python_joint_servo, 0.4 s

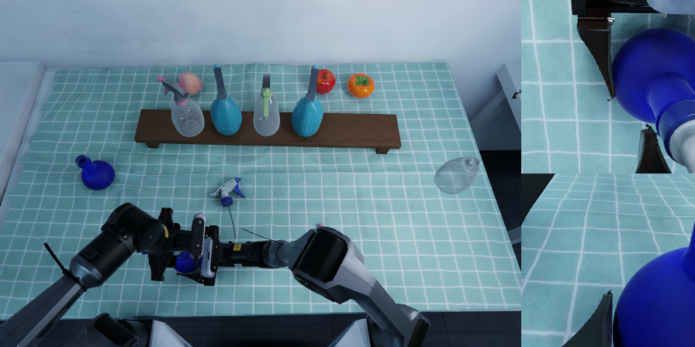R joints 56 133 -56 -34 -62 5, 186 183 34, 6 97 -24, 100 -5 7, 83. L joints -32 72 -50 1 68 58, 181 188 135, 8 -2 -100, -100 5 -8, 38. Camera 22 -18 857, 43 1 -90, -1 -100 -2
right.servo_j([0.979, 2.317, -0.980, -0.588, -1.086, 0.080])
right.gripper.move(0.083)
left.servo_j([-0.550, 1.256, -0.864, 0.015, 1.192, 1.017])
left.gripper.move(0.038)

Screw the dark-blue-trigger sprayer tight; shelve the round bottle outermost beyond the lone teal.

right.servo_j([0.982, 2.318, -0.984, -0.594, -1.090, 0.085])
right.gripper.move(0.043)
left.servo_j([-0.558, 1.218, -0.889, 0.019, 1.223, 1.013])
left.gripper.move(0.072)
